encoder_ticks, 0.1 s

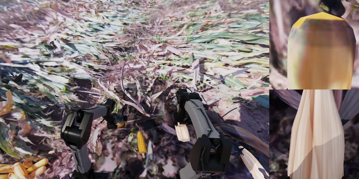R joints 1 90 84 -81 10 3, 281 -271 345, 3 -16 -99, -4 -99 16, 54. L joints -10 107 64 -37 13 71, 342 156 182, 11 -23 -97, -99 -15 -8, 51. Camera -113 -19 1023, 70 5 -71, 6 -100 -1
2057,3075,3005,1121,2161,2079,54,1934,3261,2772,1626,2196,2852,51

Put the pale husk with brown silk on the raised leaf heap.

1958,3057,3043,1076,2129,1947,50,1884,3265,2806,1574,2219,2907,46
